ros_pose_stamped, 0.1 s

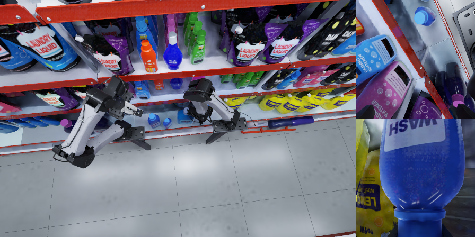R 192 -220 186, 66 -36 -65, 43 90 -7, 40. L 106 260 520, 27 -7 -96, -83 49 -27, 92. Camera -215 23 1288, 28 -2 -96, -9 -100 0
right_pose: {position: {x: 0.1917, y: -0.2200, z: 0.1860}, orientation: {x: 0.186, y: 0.890, z: -0.122, w: 0.398}}
right_gripper: {position: 0.0405}
left_pose: {position: {x: 0.1060, y: 0.2604, z: 0.5201}, orientation: {x: -0.497, y: 0.856, z: -0.098, w: 0.101}}
left_gripper: {position: 0.0920}

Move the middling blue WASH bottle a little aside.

right_pose: {position: {x: 0.2008, y: -0.2078, z: 0.1810}, orientation: {x: 0.195, y: 0.887, z: -0.091, w: 0.410}}
right_gripper: {position: 0.0000}
left_pose: {position: {x: 0.1060, y: 0.2603, z: 0.5201}, orientation: {x: -0.497, y: 0.856, z: -0.098, w: 0.101}}
